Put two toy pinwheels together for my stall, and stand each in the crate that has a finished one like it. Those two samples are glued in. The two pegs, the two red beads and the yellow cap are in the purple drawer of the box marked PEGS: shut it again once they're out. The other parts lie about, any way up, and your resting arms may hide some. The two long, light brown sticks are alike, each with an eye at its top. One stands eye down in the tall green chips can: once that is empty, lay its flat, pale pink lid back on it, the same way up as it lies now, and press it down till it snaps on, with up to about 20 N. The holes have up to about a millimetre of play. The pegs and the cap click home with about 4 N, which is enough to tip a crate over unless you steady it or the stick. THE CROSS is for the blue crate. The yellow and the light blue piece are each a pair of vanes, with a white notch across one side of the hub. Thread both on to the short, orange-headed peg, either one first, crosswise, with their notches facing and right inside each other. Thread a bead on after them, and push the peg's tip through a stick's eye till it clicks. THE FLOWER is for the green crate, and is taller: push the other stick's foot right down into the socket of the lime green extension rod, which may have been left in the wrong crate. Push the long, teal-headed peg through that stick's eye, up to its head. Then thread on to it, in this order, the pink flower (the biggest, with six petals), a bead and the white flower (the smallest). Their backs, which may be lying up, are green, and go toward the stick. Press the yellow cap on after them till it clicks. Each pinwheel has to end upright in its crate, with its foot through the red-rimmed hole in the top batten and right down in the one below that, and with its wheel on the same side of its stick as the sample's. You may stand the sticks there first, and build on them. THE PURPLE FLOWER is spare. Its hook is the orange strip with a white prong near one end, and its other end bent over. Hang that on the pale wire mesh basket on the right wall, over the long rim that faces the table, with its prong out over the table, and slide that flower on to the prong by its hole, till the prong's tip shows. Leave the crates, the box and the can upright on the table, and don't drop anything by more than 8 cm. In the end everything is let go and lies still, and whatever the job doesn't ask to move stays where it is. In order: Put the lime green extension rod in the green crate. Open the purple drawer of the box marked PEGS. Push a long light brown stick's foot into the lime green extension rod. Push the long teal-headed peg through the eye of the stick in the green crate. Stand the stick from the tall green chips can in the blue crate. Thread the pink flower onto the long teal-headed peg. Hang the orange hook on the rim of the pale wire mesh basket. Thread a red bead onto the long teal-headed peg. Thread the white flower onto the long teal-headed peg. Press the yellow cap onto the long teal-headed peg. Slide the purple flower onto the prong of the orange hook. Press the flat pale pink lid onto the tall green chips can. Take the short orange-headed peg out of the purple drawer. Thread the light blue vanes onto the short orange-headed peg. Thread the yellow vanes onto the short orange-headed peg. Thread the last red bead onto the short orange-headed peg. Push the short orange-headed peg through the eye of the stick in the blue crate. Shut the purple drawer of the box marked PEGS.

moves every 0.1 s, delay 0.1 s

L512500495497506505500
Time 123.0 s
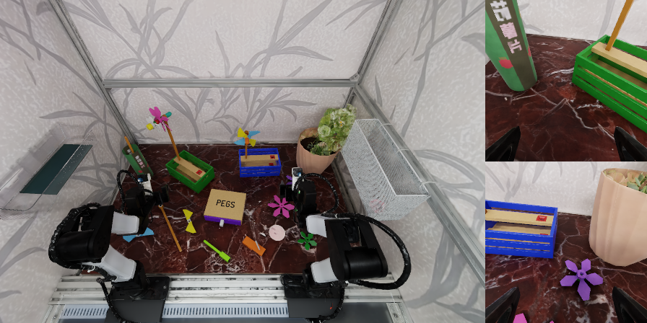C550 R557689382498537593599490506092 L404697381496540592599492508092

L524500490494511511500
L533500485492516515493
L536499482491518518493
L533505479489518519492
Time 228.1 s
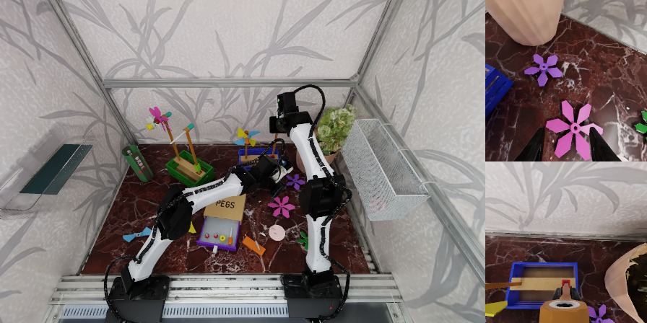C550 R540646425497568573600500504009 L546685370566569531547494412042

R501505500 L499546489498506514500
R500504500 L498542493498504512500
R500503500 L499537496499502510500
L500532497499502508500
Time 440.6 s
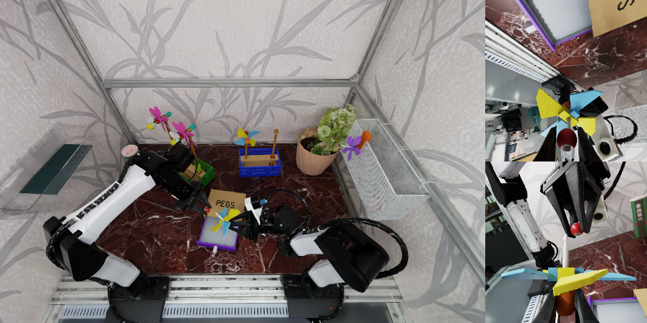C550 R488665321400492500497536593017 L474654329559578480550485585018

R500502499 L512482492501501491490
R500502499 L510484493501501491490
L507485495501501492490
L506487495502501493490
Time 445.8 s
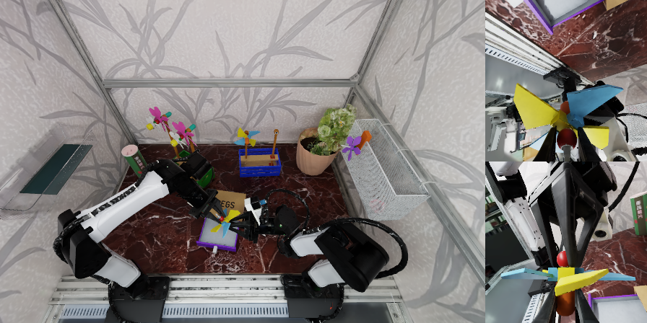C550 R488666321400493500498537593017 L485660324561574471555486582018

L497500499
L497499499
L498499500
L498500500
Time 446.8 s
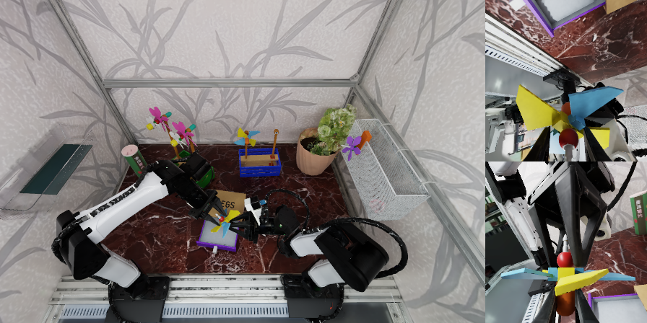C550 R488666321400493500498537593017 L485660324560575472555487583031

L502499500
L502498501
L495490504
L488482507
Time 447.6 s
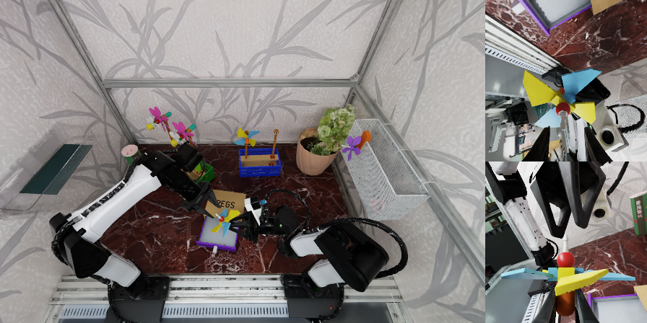C550 R488666321400493500498537593017 L479650328562575476554482582031

R507505513498504497490 L482503519504501512500
R515510525497508494490 L486509520507501515500
R521514535495510491490 L488511519509500516500
R522512537494510489490 L489515520511499517500
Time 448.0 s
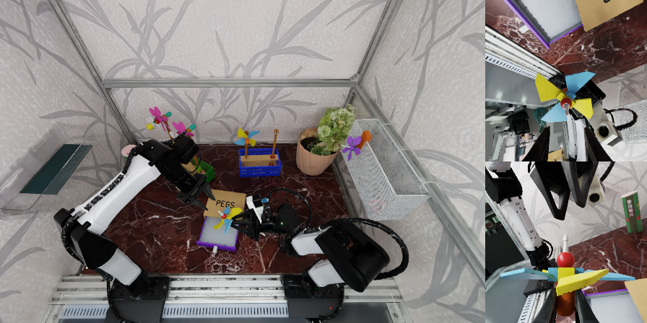C550 R492668327400497509507539592017 L475650334553582481556482581031

R520510537493509489490 L490519521512498517500
R519510536491509489490 L492522522512498516500
R521511535489509489490 L495525525513498516500
R522510534488509489490 L496528526514497515500
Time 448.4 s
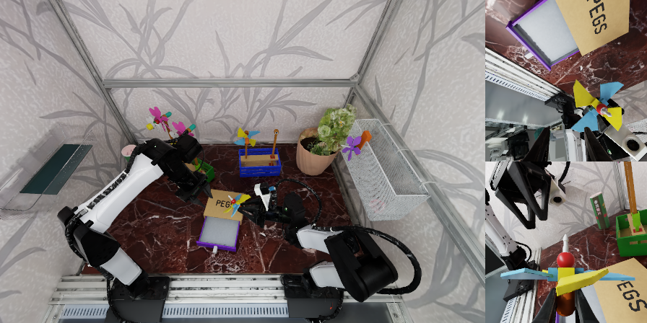C550 R499669341403506523523542588017 L472654338541591491559481578031

R522507532488509490490 L497530526513496515500
R525504529488509491490 L498530528514495515500
R528503528486510491490 L500527531516494514500
R527502524487509492490 L500526530516494513500
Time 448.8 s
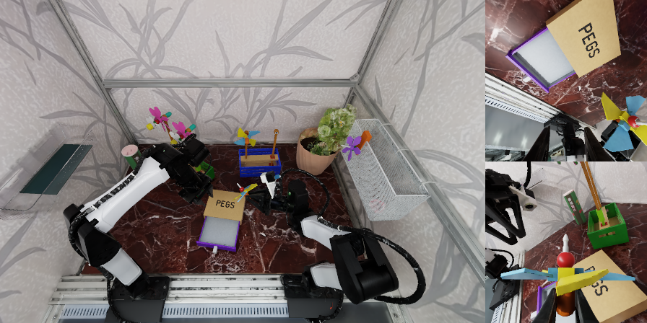C550 R507670354408517534538548579017 L472661343529596503561479576031

R529499522487510492490 L501525532517494513493
R531498521486511492490 L501523535518493514493
R529498517487510493490 L502520534517494512500
R531495516486511493490 L502519537518493513500
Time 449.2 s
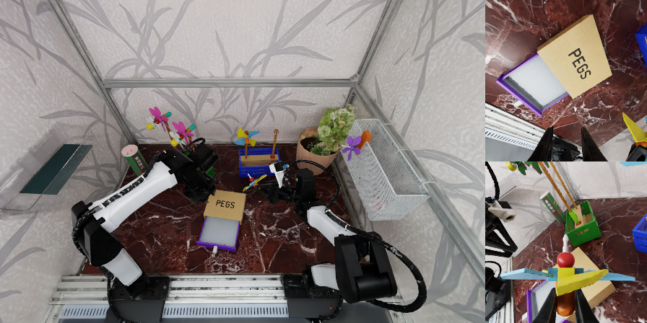C550 R517668363414527543551553568017 L473667350517597518562475574025

R533495515485512493490 L502518540520492513500
R528495511487511494490 L502515535518493511500
R528495512486512493490 L503515539519492512493
R530497513484513491490 L504514543521491513493
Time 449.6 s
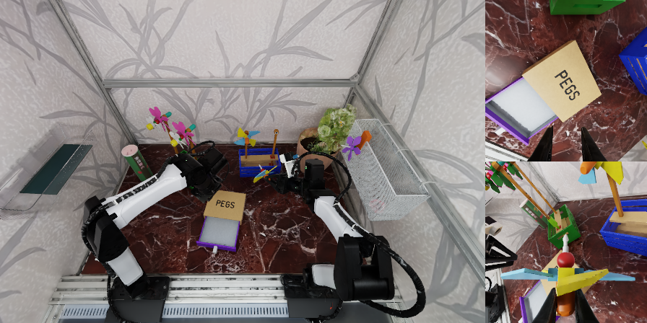C550 R526665369422537551562556555017 L474671358506594533562470573022

R524497510486511493490 L503511537518492511500
R523498516487512491490 L506509541520491511500
R520501518485514490490 L507504546523491512500
R516501515488511491490 L507501539519492509500
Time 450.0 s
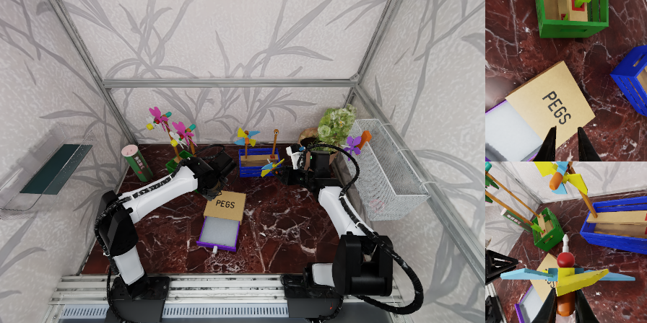C550 R533662376433548556573555540017 L475676367493588547562467571018

R514498520490512490490 L509503542520492510493
R512497525489514489490 L509502544521492511493
R509497523491512491490 L509500539519493509500
R508496526492514490490 L510503539520493511500
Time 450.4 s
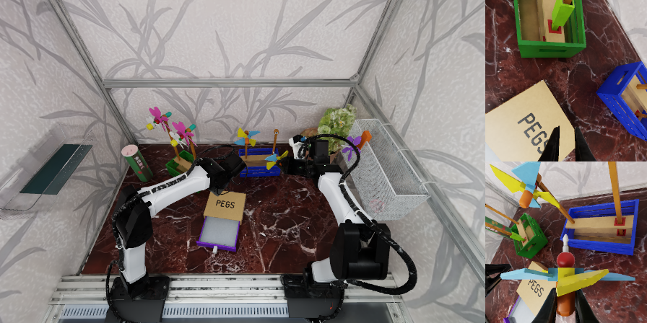C550 R537659386446558561583548528017 L479678378483579559562462569012

R510496527491516489490 L511502539521494512500
R509495525492514490490 L511500536520495510500
R509495529494514491490 L512502534520496511500
R509498529494513492490 L511502533519498513500
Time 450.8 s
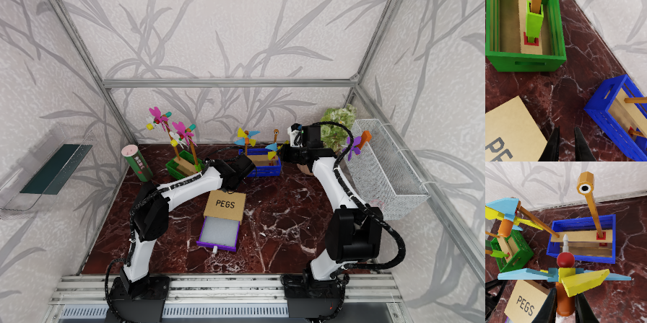C550 R539657396460565564590540515017 L482681386474568569563459565012

R507498535494513492490 L514501534519499513500
R505500523495509494490 L519506536519501516495
R504502508495506497490 L522510537519503518495
R503502495496504499490 L520508531517502516500
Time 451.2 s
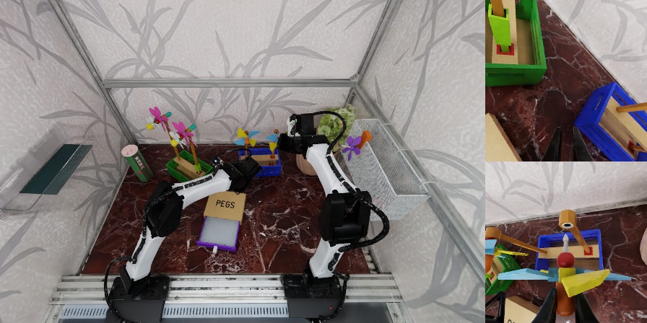C550 R541656406471569566594534506017 L488685396468554578570458558005

R501500495497502500490 L525505528514503511500
R500498496 L529497526512502506500
R499497496 L533493526511503503500
R499497497 L526496519508502503500
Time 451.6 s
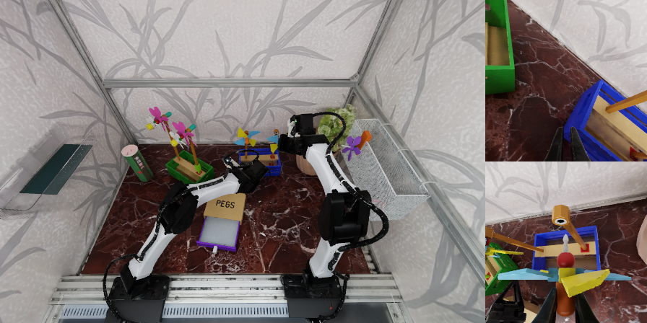C550 R541657405472571564594534504017 L497686404469544584576458550004

R499496498 L516504517505501502500
R499497499 L509509516503500502500
R499498499 L506510517503500500500
R499497500 L505511516
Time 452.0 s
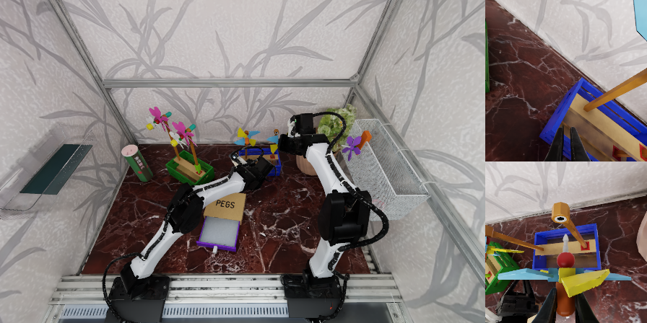C550 R541657404472572564594534503017 L502686407471541586577457546004

R500497500 L504510515502500499500
R500498500 L503509516
L501510516501499498500
L501511515
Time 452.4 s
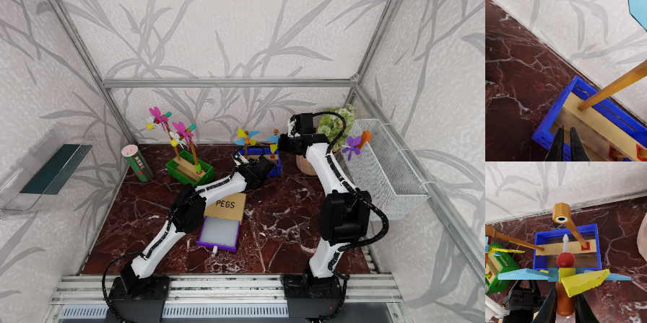C550 R541657404472571564594534503017 L504687410473541587577455545004

L500512514500499499500
L498513511
L497512508
L496512506
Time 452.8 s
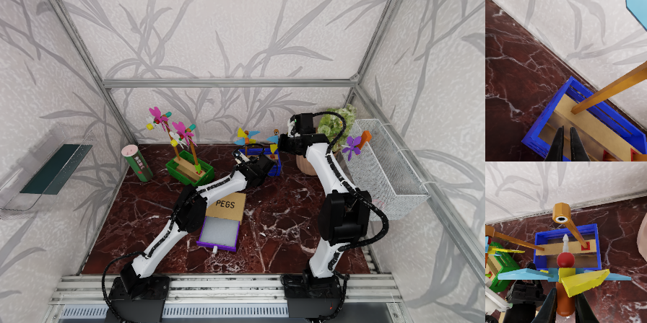C550 R541657404472571564594534503017 L505687412474541587576453545004

L496511506
L496510506
L495510506
L496509505
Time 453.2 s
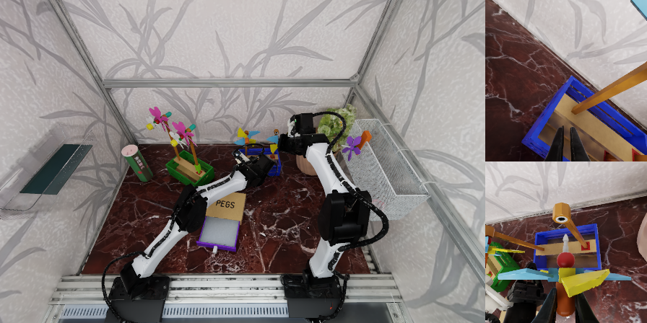C550 R541657404472571564594534503017 L505689413474542587576454545004

L497506503
L499501502
L500497501
L501495500
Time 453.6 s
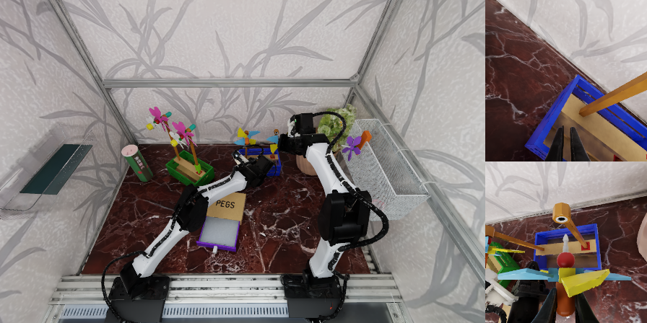C550 R541657404472571564594534503017 L504691413473542586577456546004

L501496500
L500496500
L500496500
L500497500
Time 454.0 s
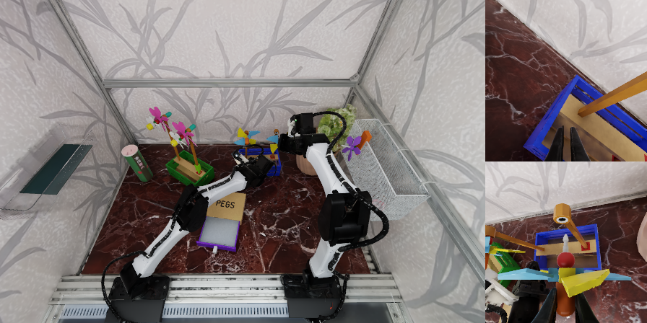C550 R541656404472571564594534503017 L504691414473542587576455546004

L500497499
L500498499
L500498499
hold
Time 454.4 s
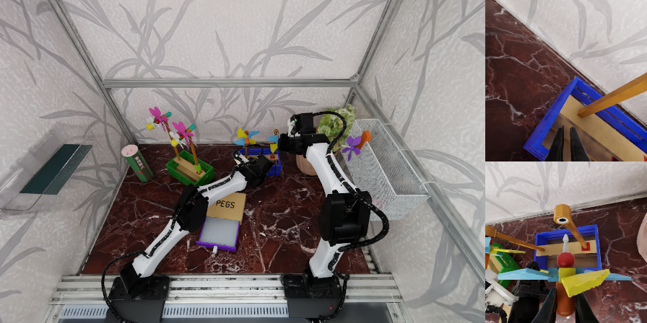C550 R541656404472571564594534503017 L504691414472541587576455546004

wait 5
R498500504 L500504499
R495500508500499500490 L500509499
R495500512 L500512500
R495500517 L501512500
R497503515 L501515499499501500500
